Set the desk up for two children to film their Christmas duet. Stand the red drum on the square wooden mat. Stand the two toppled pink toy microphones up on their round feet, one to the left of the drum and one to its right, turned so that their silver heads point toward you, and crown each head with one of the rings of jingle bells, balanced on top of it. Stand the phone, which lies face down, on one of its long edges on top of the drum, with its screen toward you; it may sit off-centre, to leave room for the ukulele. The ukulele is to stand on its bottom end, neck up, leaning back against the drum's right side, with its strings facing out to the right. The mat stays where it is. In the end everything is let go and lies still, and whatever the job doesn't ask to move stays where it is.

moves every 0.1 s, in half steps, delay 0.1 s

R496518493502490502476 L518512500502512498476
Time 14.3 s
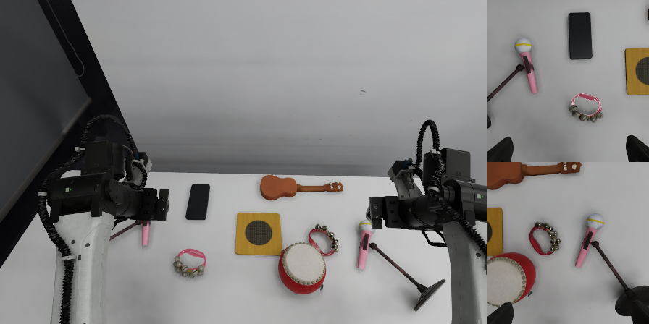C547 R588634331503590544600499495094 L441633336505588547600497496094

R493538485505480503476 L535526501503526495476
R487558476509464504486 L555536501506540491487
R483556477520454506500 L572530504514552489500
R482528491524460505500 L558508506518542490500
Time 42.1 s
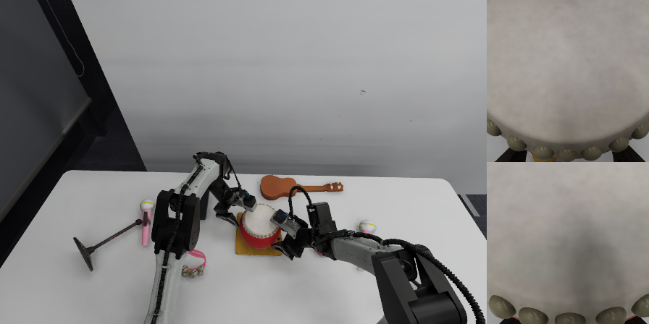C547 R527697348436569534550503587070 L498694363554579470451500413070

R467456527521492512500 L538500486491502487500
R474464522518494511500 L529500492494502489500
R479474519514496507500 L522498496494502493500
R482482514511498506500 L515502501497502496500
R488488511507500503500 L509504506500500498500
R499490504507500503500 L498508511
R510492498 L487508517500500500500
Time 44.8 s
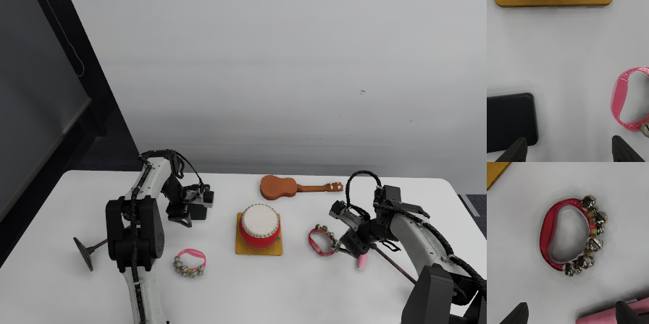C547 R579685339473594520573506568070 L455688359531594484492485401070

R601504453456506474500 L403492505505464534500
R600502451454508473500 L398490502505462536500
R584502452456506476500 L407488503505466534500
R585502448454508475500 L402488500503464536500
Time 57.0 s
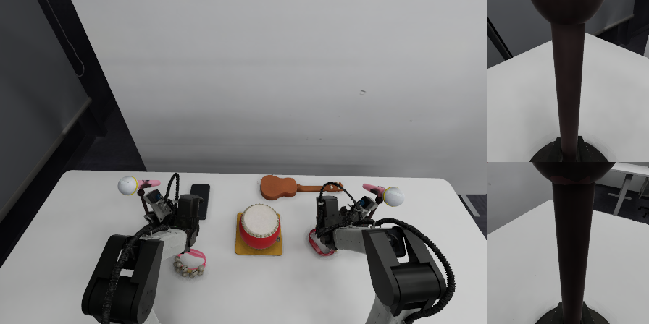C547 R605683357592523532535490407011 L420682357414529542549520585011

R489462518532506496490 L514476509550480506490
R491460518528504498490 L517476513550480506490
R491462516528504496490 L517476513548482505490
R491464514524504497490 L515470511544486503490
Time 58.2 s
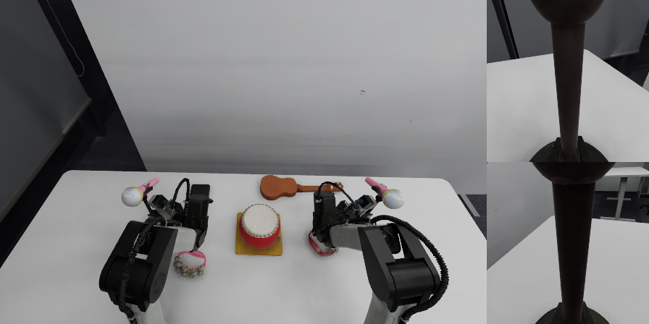C547 R604678359594516532531505405011 L423680359408515537537500593011

hold
hold
hold
hold
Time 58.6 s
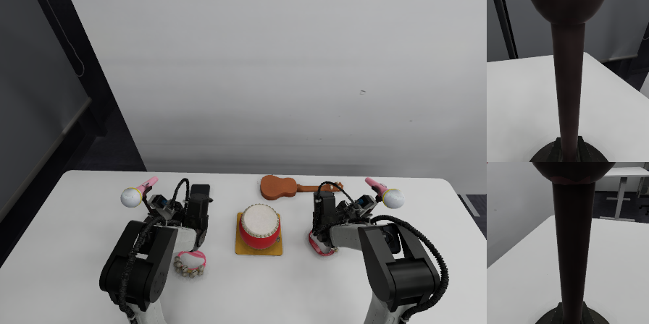C547 R604678359594516532531504405011 L423680359408514537537497593011

hold
hold
hold
R501510504504498501490 L500516500
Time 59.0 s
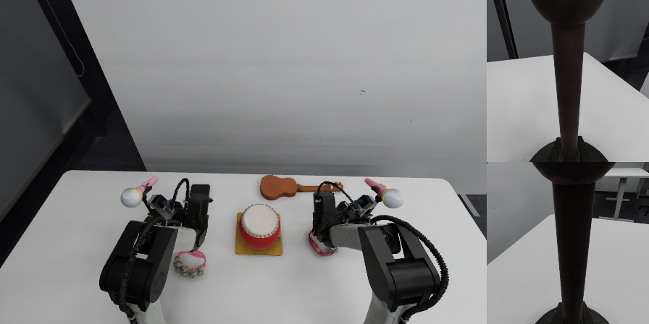C547 R604679359594516531531503405011 L423680359408514537537497593011

R503520505505498503490 L500526500
R504524507507498505490 L500530500499502496490
R505532505 L500530500
R503540505 L500526498
R503546505 L500528498
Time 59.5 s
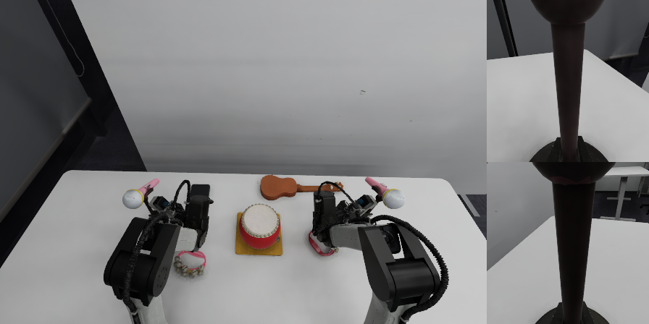C547 R604678360594515532531506405011 L423683360408514537537498593011

R503544504 L500522498
R502542502 L499524496
R502544500 L499524496
R502548500 L499528494
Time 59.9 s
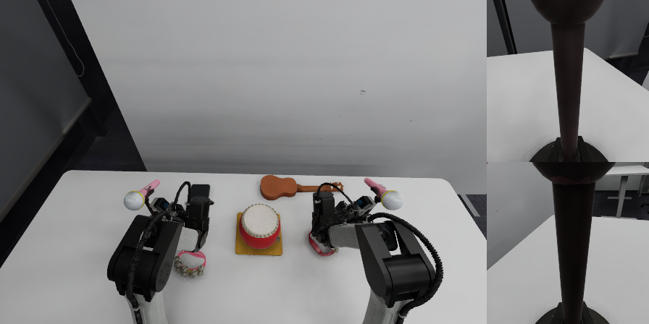C547 R604680360593515532531507405011 L423685360408514537537497593011

R504546497 L499524494
R504542497 L498520492
R503536495 L498516492
R503536495 L498514492
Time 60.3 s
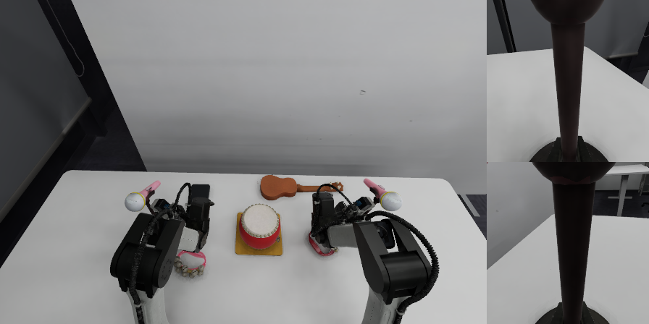C547 R604681361593515532531508405011 L423686360408514537537496593011

R503538495495498503490 L498516492
R503538495495498503490 L498516492
R503534493495498503490 L498514492
R503520495 L499508496
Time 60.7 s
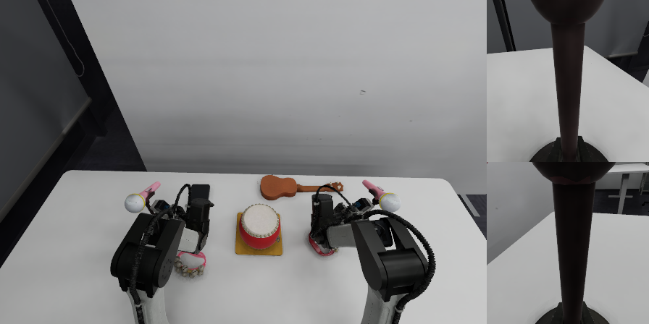C547 R604684361593516532532507405011 L423687360408514537537496593011

R504512497 L499508496
R504512497 L500508498
R504512497 L500510498
R502512498 L500508498
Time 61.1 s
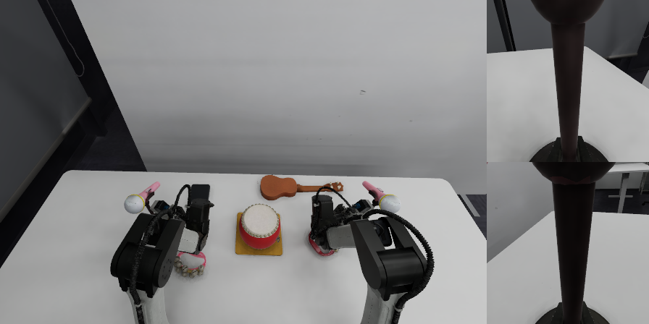C547 R604684360593516532532507405011 L423687360408514537537495593011

R502512498 L500508498
R502512498496498503535 L500508498496502499535
R502512498496498503535 L500508498496502499535
R502508498496498501526 L500506498496500501526
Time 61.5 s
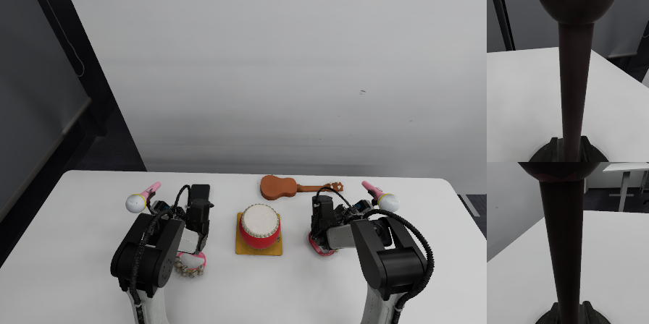C547 R604686360593517533532508406031 L423688359409515538538496593031

hold
R496492503
R498490502 L500496502
R498492502 L500494502
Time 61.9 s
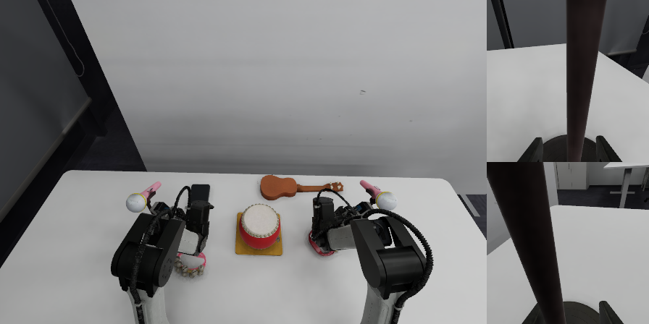C547 R605687360593518533533507406044 L423689359409516538538496592044

R485488497 L517492494
R474488493 L534486489
R460484486 L556486483498504498500
R449476480 L565482477495510497500
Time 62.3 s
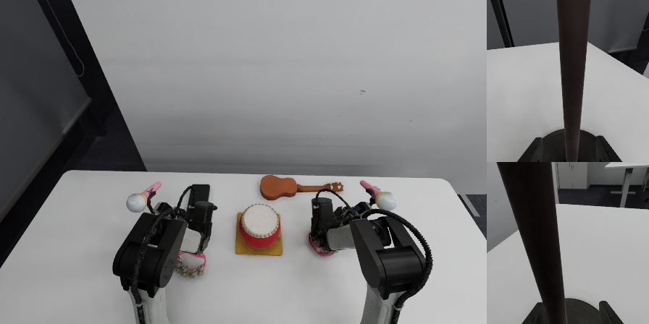C547 R603688359592519534534505406044 L426690359409517539539498592044

R458458482505506497500 L554484475491520494500
R474442483507508496500 L541484479488528490500
R492444483507510494500 L532490487485534487500
R499454486507510493500 L534498497483540485500
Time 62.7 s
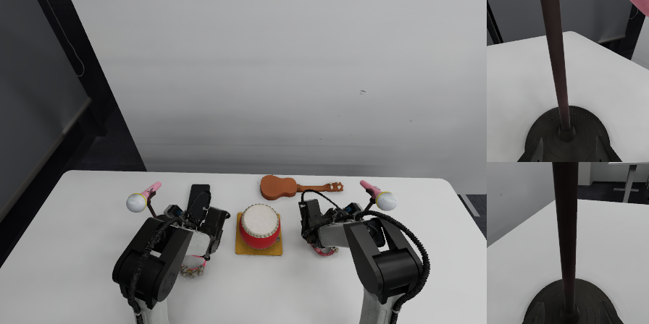C547 R596687358591521535535505406044 L435690355414523546548504587044

R500462490505508493500 L541496512484546483500
R499464494507506493500 L544492517484548481500
R499464496507504493500 L542486524486550480500
R498464498507504493500 L542482526486550480500
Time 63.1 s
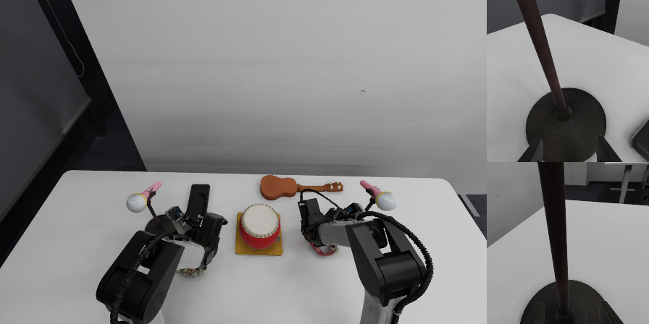C547 R596686357592521533533505406044 L439692354426536558564510576044

R498466498507504494500 L538482525484552481500
R498474500505502497500 L533480524484552481500
R500486498 L527482523482550481500
R502498498 L528488519478552484500
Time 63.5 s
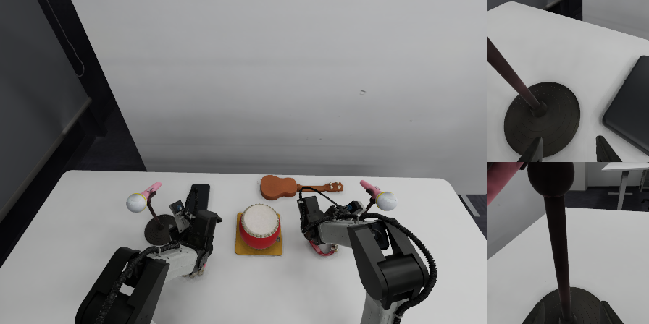C547 R596682357593518532532507405044 L444691357445548569581509559044

R502504498 L533496520477554486500
R502504498 L535496523477554486500
R502506498 L541490530480556484500
R502504498 L545482540484556483500
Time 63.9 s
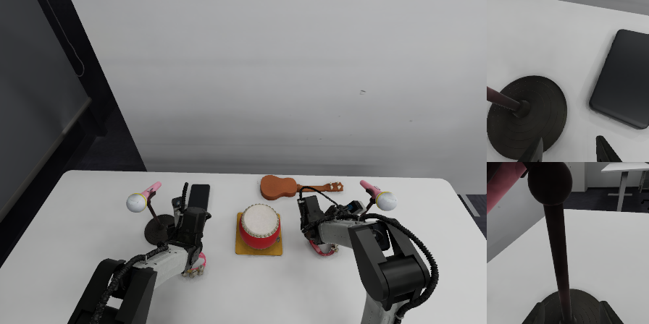C547 R596681357593517532531508405044 L446694358464562570592510539044

R502504498 L546476544491552484500
R502506498 L545478540493548485500
R502506498 L539484533493542487500
R500504498 L530490527494534491500
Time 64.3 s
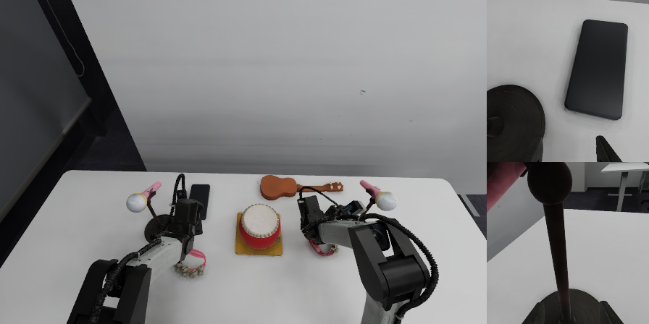C547 R596682357593517532532507405044 L450693362483570569598505519044

R500502500 L526492525496528493500
L524490526498526492500
L522486528498524492500
L521484531500524492500
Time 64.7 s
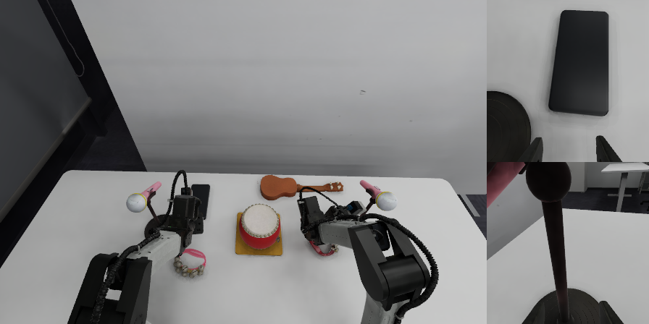C547 R596682357593517532532506405044 L453695363493575566600503508044

L516482527503520493500
L512482520505516495500
L509480516507512496500
L508478517507508496500
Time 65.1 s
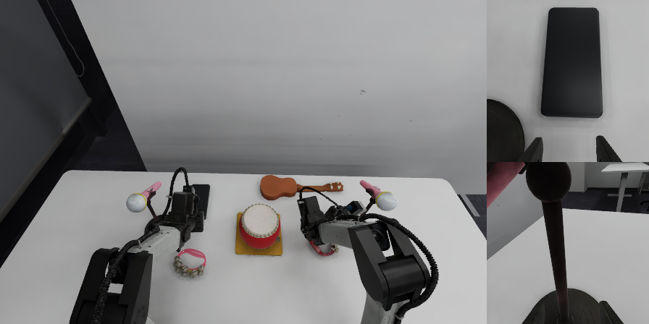C547 R596682357593517532532506405044 L454696365498577564600501502044

L506476519510508498500
L504476520510506498500
L504478518510506498500
L503480516508504498500
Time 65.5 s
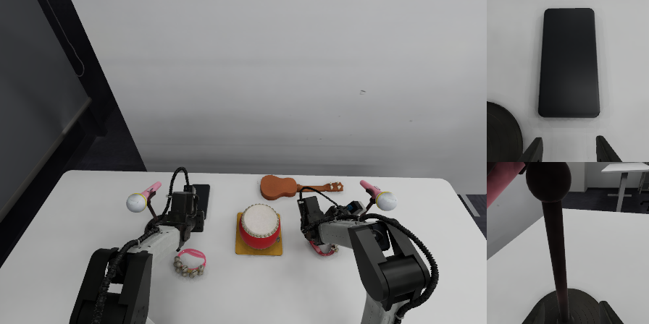C547 R596682357593517532532506405044 L455696365500577564600500499044

L503484514508502498500
L502486512506500499500
L500488508
L499490506
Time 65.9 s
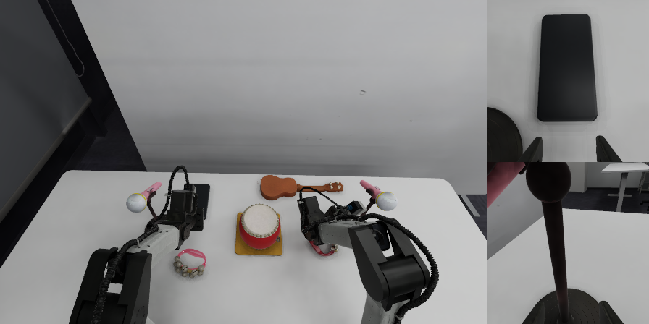C547 R596682357593517532532506405044 L455694366502576565600500498044

L499492506
L499494504
L498494502
L498496502
